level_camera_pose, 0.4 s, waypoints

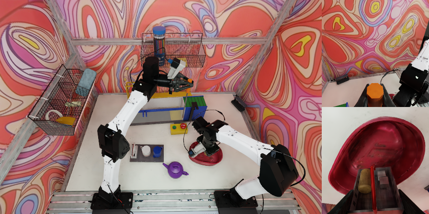R 251 790 355, 14 98 12, -47 -4 88, 60. L 130 438 494, 99 0 -17, -17 0 -99, 17. Camera 891, 0 77 64, 100 0 0
R563697339514598512453496588060 L532610374599500483483500401017

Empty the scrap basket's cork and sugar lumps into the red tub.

R563699339537585538436494577056 L532610374599500484484500401000
